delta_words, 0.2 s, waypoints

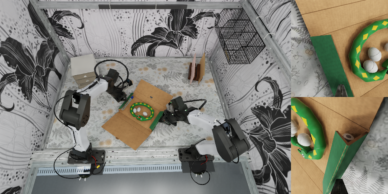R 109 900 351, -62 78 9, 76 62 -20, 0. L -115 872 485, 49 87 2, 56 -30 -77, 0. Camera 936, 1 87 50, 100 -2 0

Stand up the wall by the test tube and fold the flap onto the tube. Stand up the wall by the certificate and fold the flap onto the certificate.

R tipaway 0 L right 4 down 23 tipnear 4 tipright 1
